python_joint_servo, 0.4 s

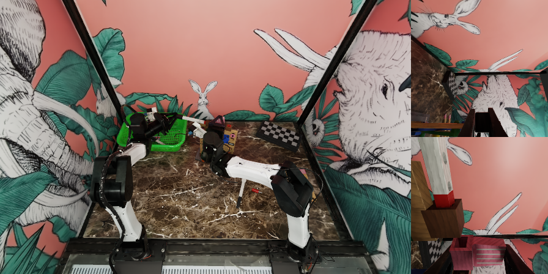R joints 51 114 82 35 65 -92, 446 -9 299, 96 -27 1, -2 -2 100, 56. L joints 2 105 66 39 48 -89, 509 197 278, 69 -72 0, -1 -1 100, 15. Camera -122 54 879, 64 0 -77, 1 -100 1
right.servo_j([0.892, 1.989, 1.435, 0.618, 1.141, -1.600])
right.gripper.move(0.056)
left.servo_j([0.042, 1.838, 1.155, 0.682, 0.841, -1.549])
left.gripper.move(0.015)

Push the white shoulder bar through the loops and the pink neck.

right.servo_j([0.903, 2.023, 1.469, 0.600, 1.152, -1.602])
right.gripper.move(0.053)
left.gripper.move(0.011)
